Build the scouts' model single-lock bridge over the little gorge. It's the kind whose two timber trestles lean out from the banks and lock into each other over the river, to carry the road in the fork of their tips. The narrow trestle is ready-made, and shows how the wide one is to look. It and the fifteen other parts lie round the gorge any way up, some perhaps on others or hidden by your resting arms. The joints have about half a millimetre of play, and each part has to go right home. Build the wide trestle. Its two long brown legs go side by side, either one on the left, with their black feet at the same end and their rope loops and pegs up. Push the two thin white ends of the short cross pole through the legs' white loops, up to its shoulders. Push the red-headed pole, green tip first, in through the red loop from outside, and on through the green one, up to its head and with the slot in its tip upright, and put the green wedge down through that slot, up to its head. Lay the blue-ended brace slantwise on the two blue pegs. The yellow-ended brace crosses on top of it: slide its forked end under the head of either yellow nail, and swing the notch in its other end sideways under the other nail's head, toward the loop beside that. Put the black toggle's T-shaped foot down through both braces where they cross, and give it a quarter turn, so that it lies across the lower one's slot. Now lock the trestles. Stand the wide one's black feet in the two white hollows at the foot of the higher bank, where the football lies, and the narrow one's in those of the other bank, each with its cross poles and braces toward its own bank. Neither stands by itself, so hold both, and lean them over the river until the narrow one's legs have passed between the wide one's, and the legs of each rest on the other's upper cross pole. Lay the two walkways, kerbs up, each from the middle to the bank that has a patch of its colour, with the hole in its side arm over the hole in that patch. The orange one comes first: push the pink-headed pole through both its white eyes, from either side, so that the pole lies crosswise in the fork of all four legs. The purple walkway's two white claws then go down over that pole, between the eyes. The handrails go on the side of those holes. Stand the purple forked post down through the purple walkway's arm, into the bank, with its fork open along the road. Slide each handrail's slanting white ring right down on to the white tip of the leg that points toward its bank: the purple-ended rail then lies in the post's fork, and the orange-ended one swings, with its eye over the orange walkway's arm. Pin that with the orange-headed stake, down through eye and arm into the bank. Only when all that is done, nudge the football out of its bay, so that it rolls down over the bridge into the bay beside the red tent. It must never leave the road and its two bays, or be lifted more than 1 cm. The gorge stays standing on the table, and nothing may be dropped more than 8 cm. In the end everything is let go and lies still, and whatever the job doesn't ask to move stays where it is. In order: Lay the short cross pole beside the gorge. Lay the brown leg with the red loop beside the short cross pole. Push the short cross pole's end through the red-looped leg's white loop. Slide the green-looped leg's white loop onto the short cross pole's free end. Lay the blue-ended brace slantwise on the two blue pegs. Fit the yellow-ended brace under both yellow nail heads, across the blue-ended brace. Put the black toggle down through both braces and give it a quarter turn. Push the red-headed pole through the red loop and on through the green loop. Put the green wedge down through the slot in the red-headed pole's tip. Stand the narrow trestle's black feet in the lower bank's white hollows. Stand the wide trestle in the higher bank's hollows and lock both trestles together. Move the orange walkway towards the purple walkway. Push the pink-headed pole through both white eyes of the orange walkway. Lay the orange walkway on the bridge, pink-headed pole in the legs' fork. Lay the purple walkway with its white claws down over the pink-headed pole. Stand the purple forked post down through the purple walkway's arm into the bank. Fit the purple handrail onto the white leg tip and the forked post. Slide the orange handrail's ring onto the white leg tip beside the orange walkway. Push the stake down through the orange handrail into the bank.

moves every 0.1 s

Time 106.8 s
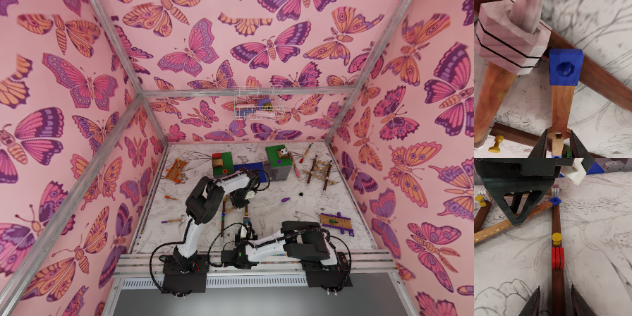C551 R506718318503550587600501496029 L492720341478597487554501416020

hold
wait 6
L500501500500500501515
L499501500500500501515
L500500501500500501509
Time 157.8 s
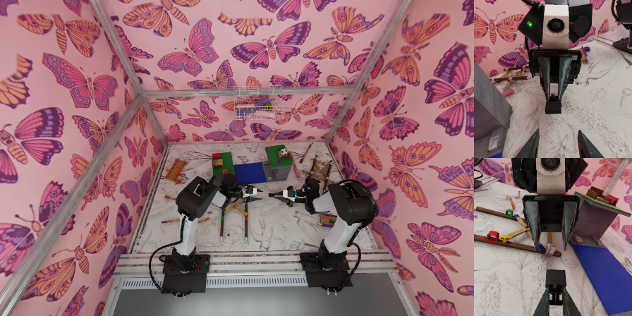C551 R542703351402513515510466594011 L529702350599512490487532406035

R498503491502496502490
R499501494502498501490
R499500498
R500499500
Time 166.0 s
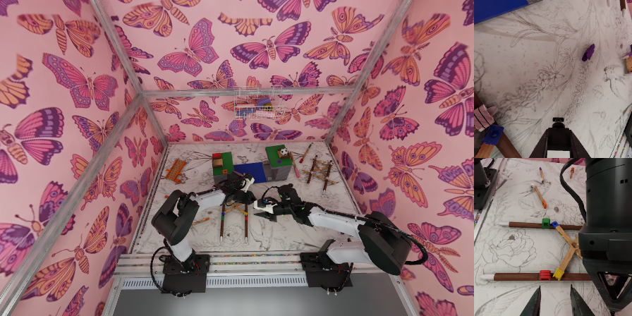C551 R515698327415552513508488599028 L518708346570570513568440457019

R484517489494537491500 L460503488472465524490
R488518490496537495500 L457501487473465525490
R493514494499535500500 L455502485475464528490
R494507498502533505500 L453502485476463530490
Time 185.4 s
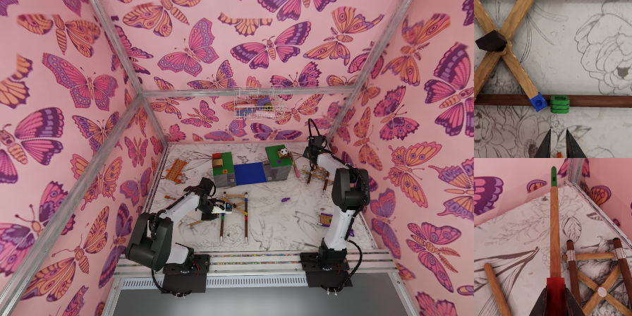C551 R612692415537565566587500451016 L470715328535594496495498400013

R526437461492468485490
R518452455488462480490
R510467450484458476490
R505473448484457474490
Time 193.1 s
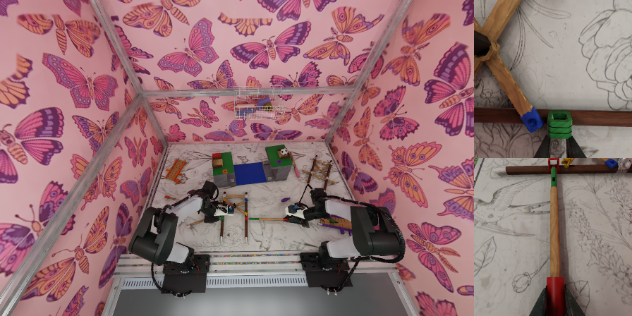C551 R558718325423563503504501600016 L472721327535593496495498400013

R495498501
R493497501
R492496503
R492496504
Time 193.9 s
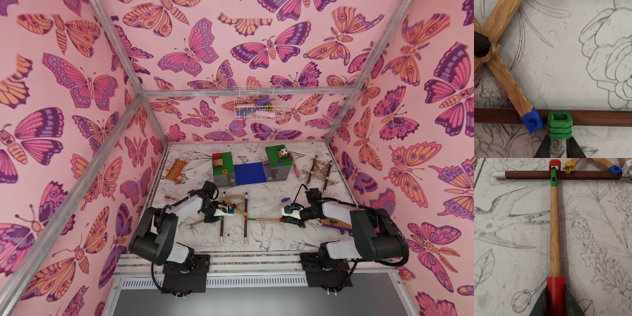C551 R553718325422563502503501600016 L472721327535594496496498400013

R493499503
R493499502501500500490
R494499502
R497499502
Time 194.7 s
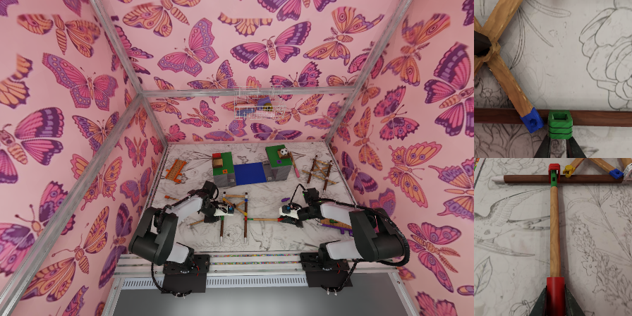C551 R550718325422563502503501600016 L472721327535594496496498400013

R500499502
R500499502
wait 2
R493499501
R486498502
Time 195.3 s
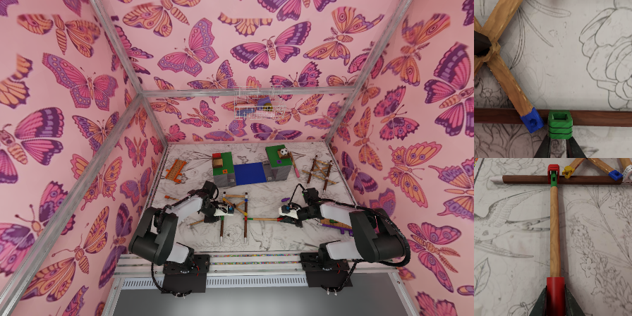C551 R549718325423563502503500600016 L472721327535594496496498400013

R481500501
R481502501498501500490
R481502502
R480502503
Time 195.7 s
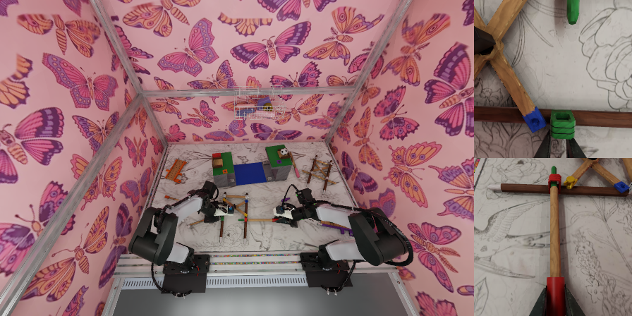C551 R543718325423564501501500600016 L472721327535594496496498400013

R478500506500502501490
R477498509
R477498508
R478499508
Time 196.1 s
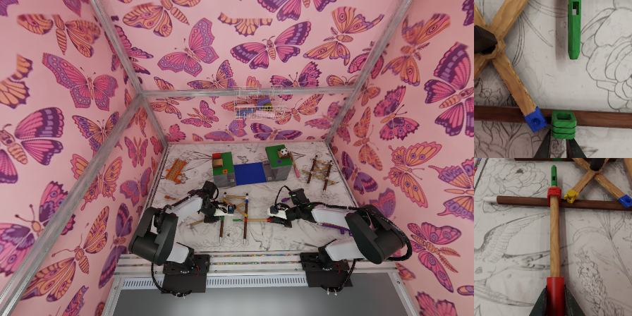C551 R536718325423563500501501600016 L472721327535594496496498400013

R484498508
R486498509
R486498509
R485499509
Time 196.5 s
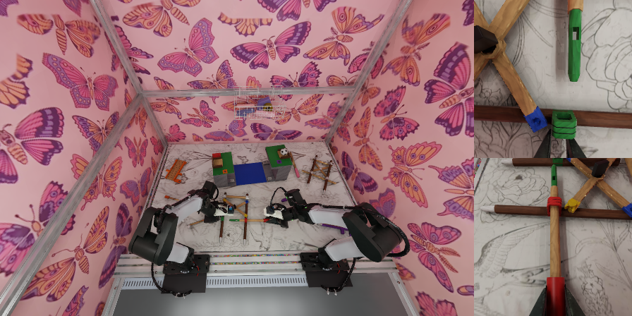C551 R532718325422563500502502600016 L472721327535594496496497400013

R488498509
R490499509
R490499508
R488499508
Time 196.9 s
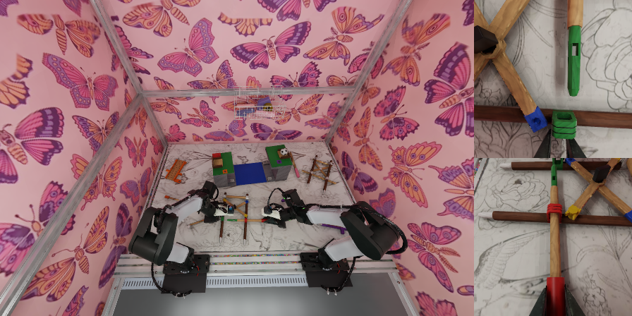C551 R530718325422563501502502600016 L472721327535594496496497400013

R488500508
R490500508
R494500508
R496500507
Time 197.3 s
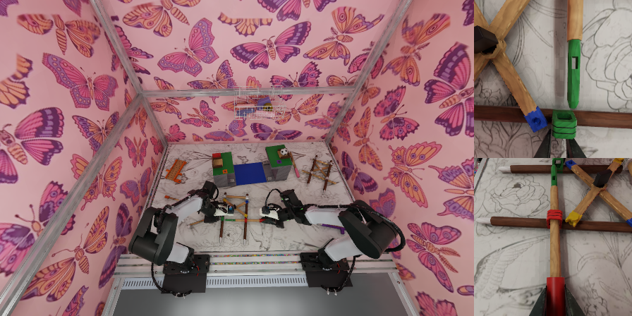C551 R528718325422563501502501600016 L472721327535594496496497400013

R497500507
R497500507
R497500507
R498500507
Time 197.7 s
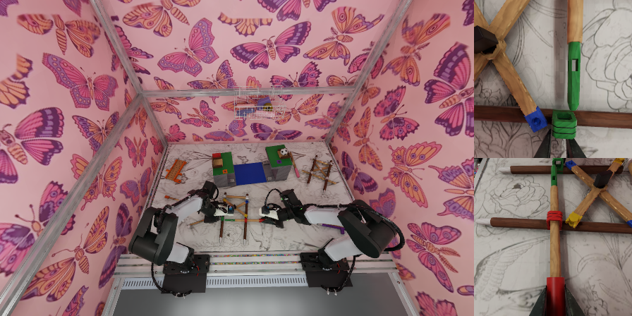C551 R527718325422563500502502600016 L472721327535594496496497400013

R499500507
R499500506
R500500506
R500499506
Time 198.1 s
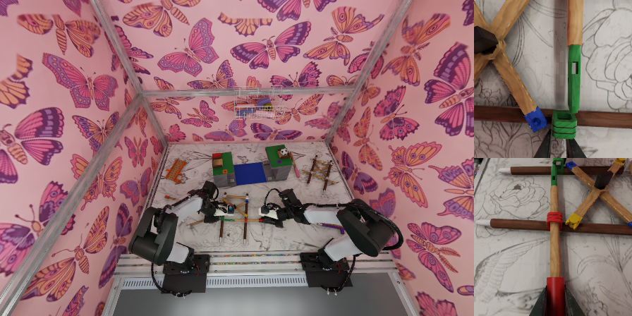C551 R527718325422563500501502600016 L472721327535594496496497400013

R500499505
R500499505
hold
hold
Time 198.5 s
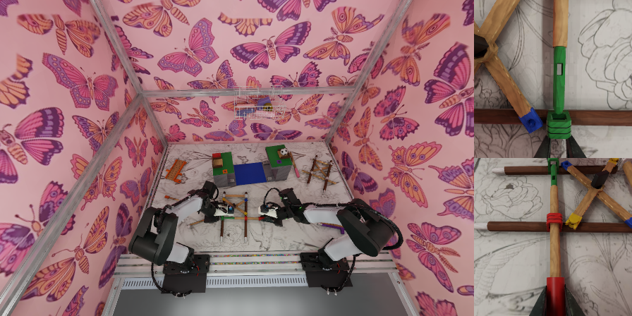C551 R527718327423563503503499600016 L472721327535593496495497400013

R500501496
R500501496
R500500496
R501501497
R501500497
R501500497
R500500496
R502503496498500501490
R504505497
R505505497
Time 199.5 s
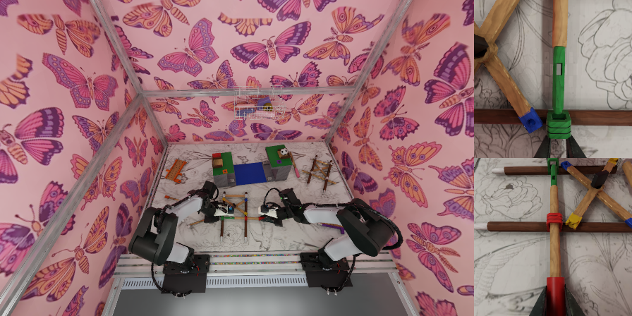C551 R527718327422563503504499600016 L472721327535593496495497400013

R504505497498500502490
R503505497
R503505497499500503490
R502505497499500503490
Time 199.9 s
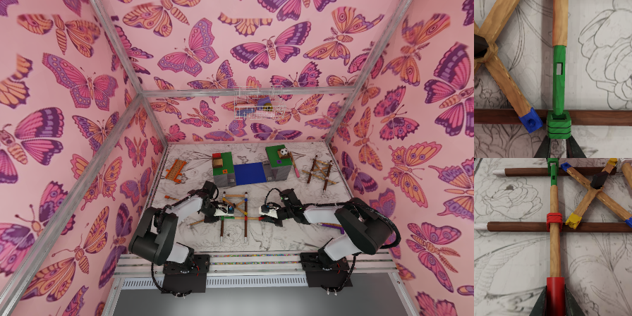C551 R527718327421561503504499600016 L472721327535593496495497400013

R502504497498499503490
R502504497498499503490
R501503498499499503490
R500503498500499504490
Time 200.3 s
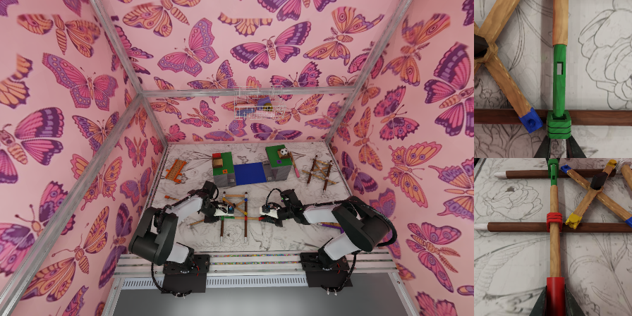C551 R527719327419559503503500600016 L472721327535593496495497400013

R500502498500499503490
R501502497
R501501497
R501501497
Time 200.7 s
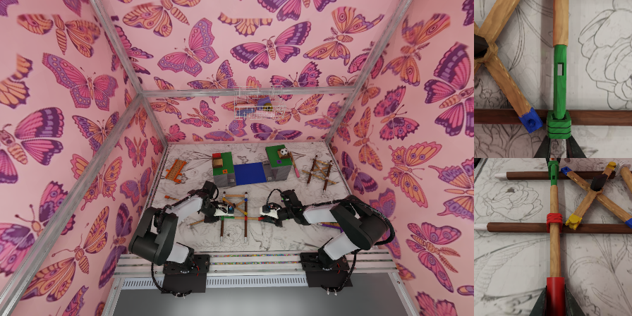C551 R526719327418558503503499600016 L472721327535593496495497400013

R501501497
R501501497
R501501497
R501501497
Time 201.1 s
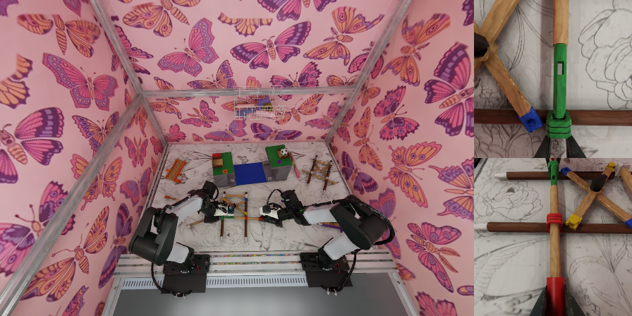C551 R527719327418557503503499600016 L472721327535593496495497400013

R501500498
R500500498
R500500498
R500500498
R500500498
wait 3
R497496500501499500490
R495491501502499500490
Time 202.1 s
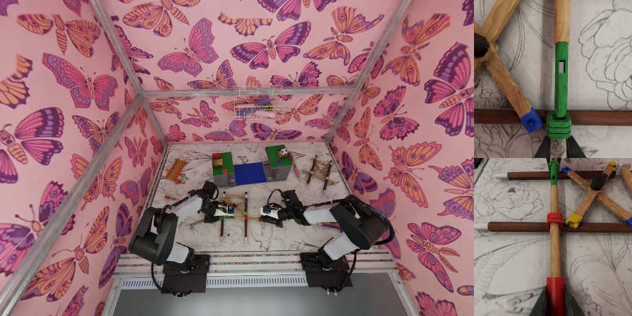C551 R527719327418557503503500600016 L472721327535593496495497400013

R495492501
R497493502502500499490
R498495502501500498490
R499498501501500497490
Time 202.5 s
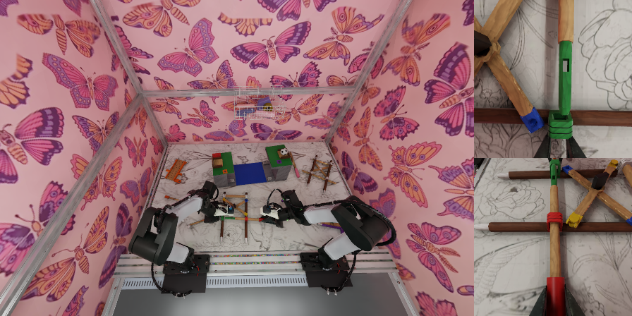C551 R527719326418558501503502600016 L472721327535593496495497400013

R499498501501501497490
R499498501502501497490
R499499502502501497490
R499499502
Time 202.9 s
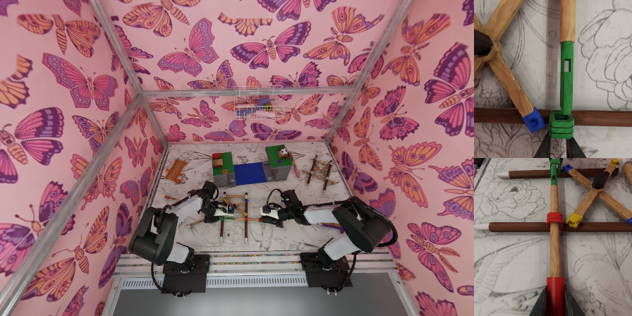C551 R527719326419559501503502600016 L472721327535593496495497400013

R499499503
R499499503
R499499503
R500499503
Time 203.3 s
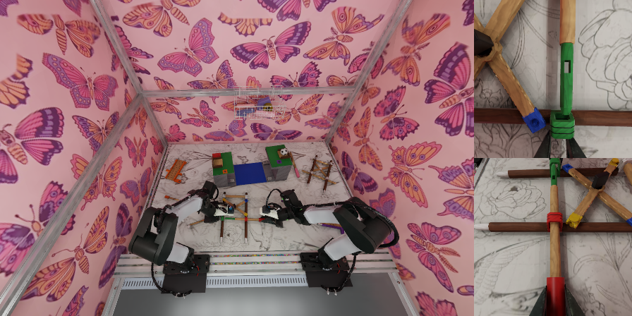C551 R527719326420560502503501600016 L472721327535593496495497400013

R500500503
R500500503
R500500503
R500500503
R500500502
R500500502
R496501502
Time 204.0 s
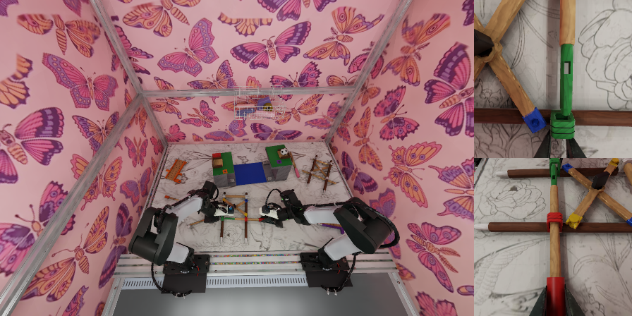C551 R527719326420560502503501600016 L472721327535593496495497400013

R492501503
R489501503
R488501503
R487501503
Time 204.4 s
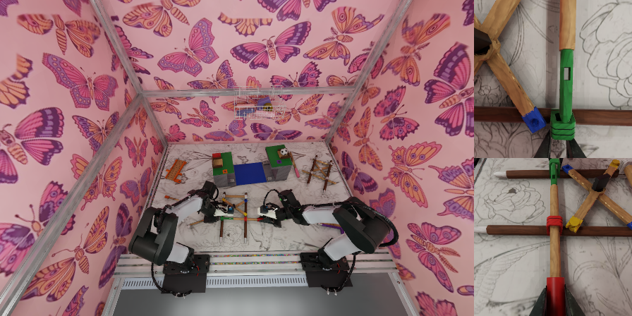C551 R525719326421561502503500600016 L471722327533594496496498400013

R485501503 L503498500
R483500503 L505498499
R481499503 L506497499500501497500
R479498503501499503490 L508497499500502496500
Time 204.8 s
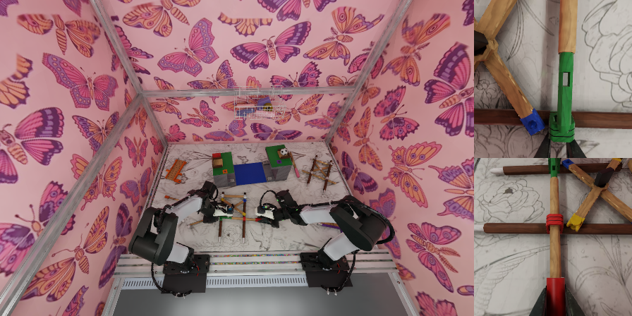C551 R522720326422563503504501600016 L470722327532595496496497400013

R479496503501499504490 L508497499500502496500
R484496502500499504490 L506497500500501497500
R485497502500500503490 L504498501
R489497502 L502498502
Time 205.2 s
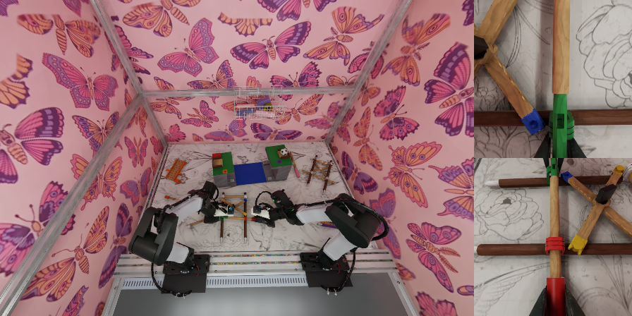C551 R517719327421562503503500600016 L472721327534594495495497400013

R489498501 L501499502
R489499501 L501499502
R489499501 L500499502
R489499501 L500499502
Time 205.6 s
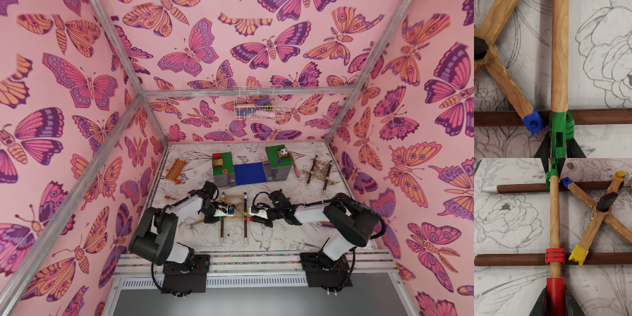C551 R515719327421561503504500600016 L472721327534594495495497400013

R489499501 L500499502
R490499501 L500499502
R492500501 L500499502
R495500501 L500499502
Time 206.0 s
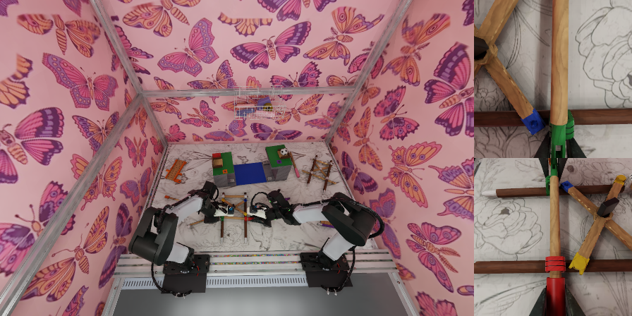C551 R513719327421561503504500600016 L472721327535594495495497400013

R496500501 L500499502
R496500501 L500499502
R496500501 L500499502
R496500501 L500499502
R497500501 L500499502
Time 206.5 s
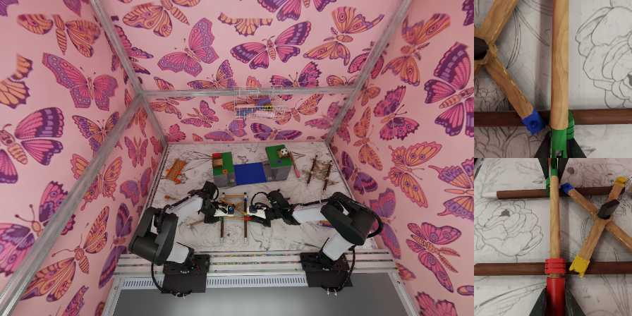C551 R513718327420561503503500600016 L472721327534594495495497400013

R498500501 L500499502
R498500501 L500499502
hold
hold
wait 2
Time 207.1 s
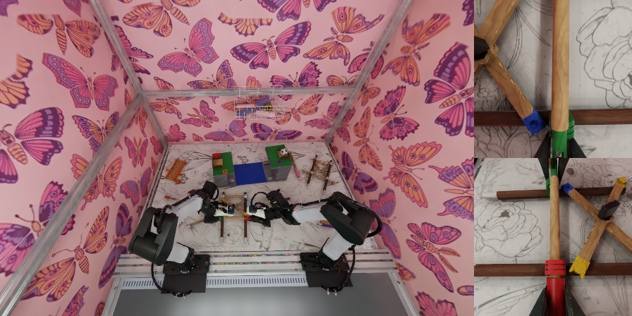C551 R512718327420560503503500600016 L472721327534594495495497400013

L500500501500500499513
L500500501500500499513
L500501499500500500507
hold
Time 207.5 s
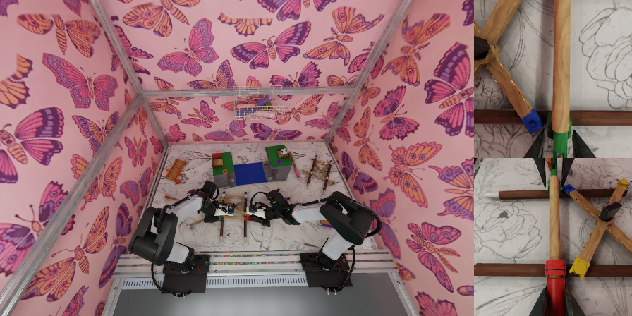C551 R512718327420560503504500600016 L472721327534594496495498400025

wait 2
L501495500501500499500
L503489502
L503487500
L502486499
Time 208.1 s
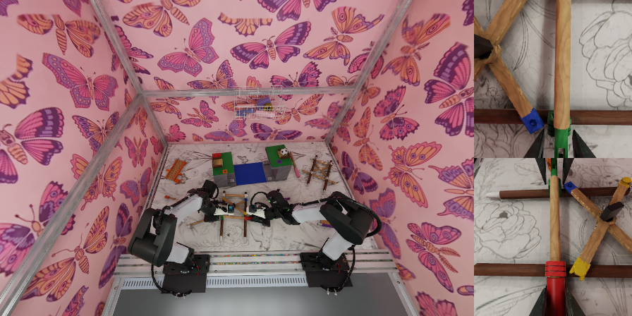C551 R512718327420560503504500600016 L472719328535594497495498400025

L504491496500501500500
L506496494498501500500
L505498495
L507499497
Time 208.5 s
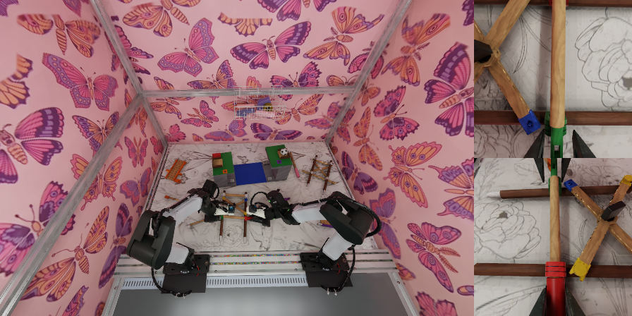C551 R512718327420560503504500600016 L473718327535594497495498400025

L509499498
L509499497
L506502496
L497506494497497503500
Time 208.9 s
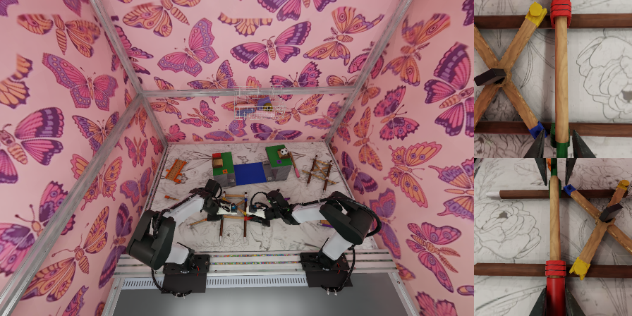C551 R512718327420560503504500600016 L477717328538592498493501400025

L494506493496497504500
L493507492496497505500
L492507491495498505500
L492507491495498505500
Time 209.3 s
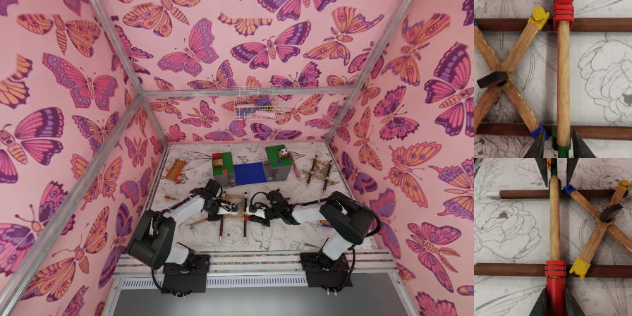C551 R512718327420560503504500600016 L478717328539592499494501400025

L491507492496498505500
L492507492496499505500
L492506494497499504500
L494505495498500503500
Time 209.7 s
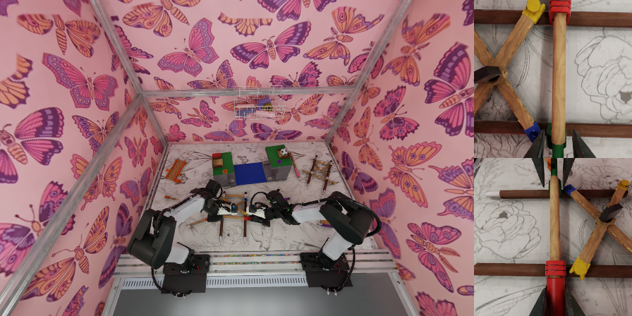C551 R512718327420560503504500600016 L477717327537593497495498400025

L496503497
L497502498
L498502499
L499501499
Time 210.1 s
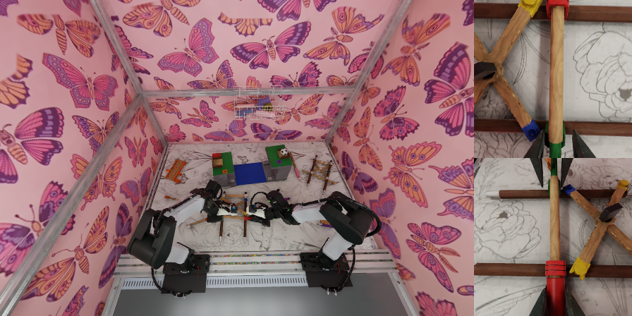C551 R512718327420560503504500600016 L476718327535593496495498400025

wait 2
L498501501500499500500
L497501504
L497501504
L498501503
L499500503
L500499503
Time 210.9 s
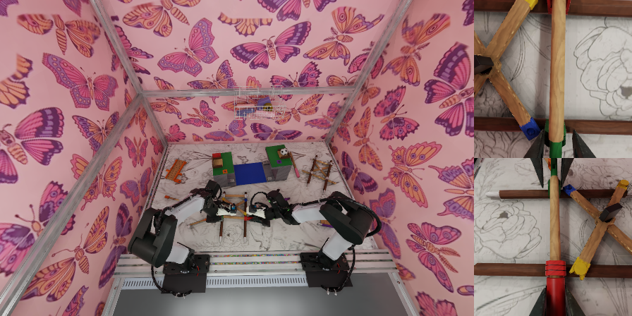C551 R512718327420560503503500600016 L475719327535594495496496400025

L500499503
L500499503501501500495
L500499503501501500495
L500499503501501500492
L501499502501500500492
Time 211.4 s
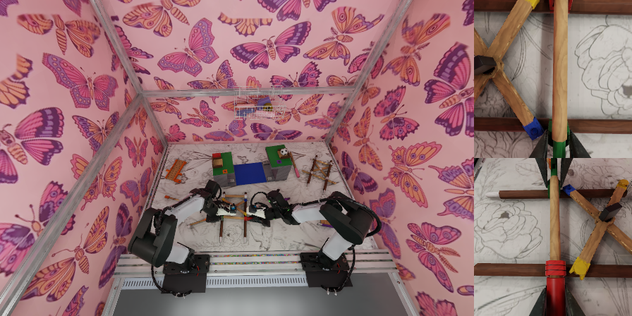C551 R512718327420560502503500600016 L475719327535594496495497400019

L501499501500500500492
L501499501500500500495
L501499501500500500495
L501499501500500500506
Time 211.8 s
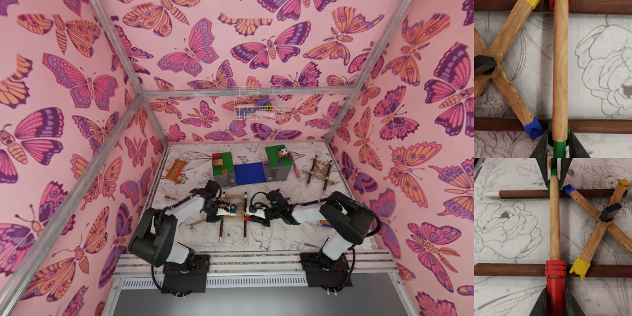C551 R512718327420560502503500600016 L475719327535594496495497400018

hold
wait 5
R506501501
R512501501500502499490
R515502500500501498490
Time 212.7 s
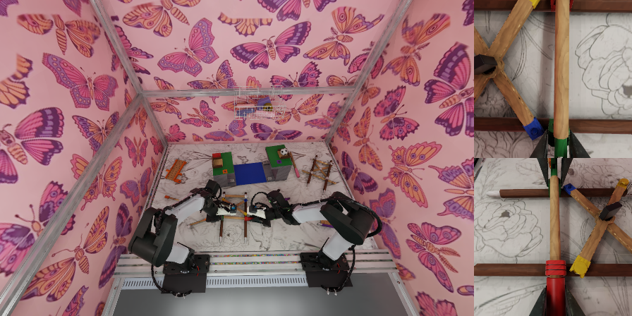C551 R513718327420560503503500600016 L475719327535594495495497400018

R515502499
R513502500
R514503500500500498490
R515503501 L498500501
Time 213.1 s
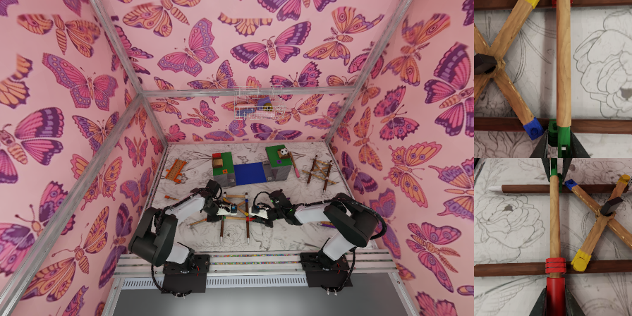C551 R515718326421561502502500600016 L476719327536593495494497400018

R516503501 L497500501
R517504501 L496500501
R517505501 L495501501
R518505502 L494502500
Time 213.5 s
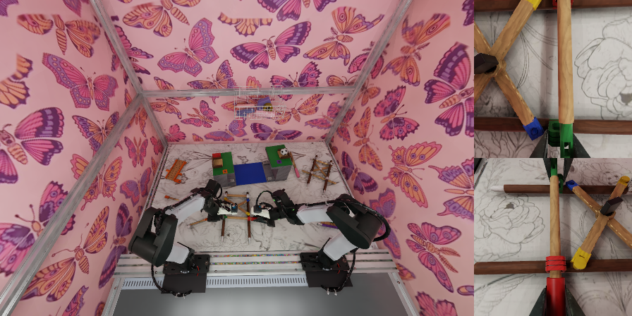C551 R517717327420560502502499600016 L478718327539592495494498400018

R519506501500501497490 L493502500500499503500
R521507500499501497490 L492503499500499504500
R521509498499501496490 L489504498500499505500
R522510497498501496490 L487505497499499506500
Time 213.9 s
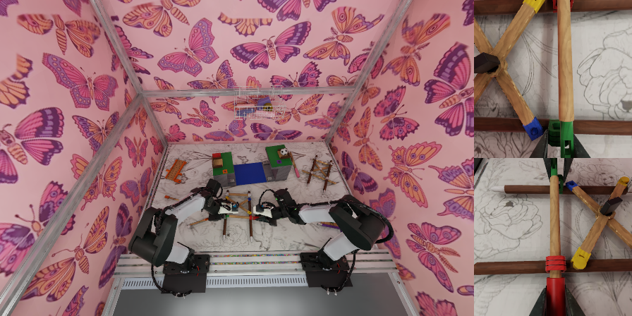C551 R520717327419559503502498600016 L480717328543590496494499400018

R523510497498501495490 L485506496499499507500
R524511496498501494490 L483507496499499509500
R525512496498501493490 L481508495499499510500
R522510496498501492490 L479509494499498511500
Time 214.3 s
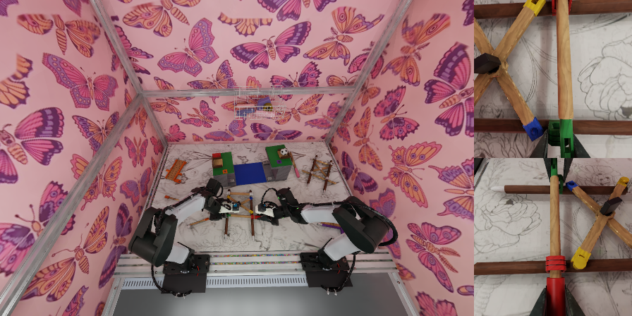C551 R522716328419559503502497600016 L482716329546589496493500400018

R519508496498500491490 L477511494498498512500
R518509496498500490490 L476511494498498513500
R517510496498500489490 L474512494498498513500
R517511495498501488490 L474512494499498513500
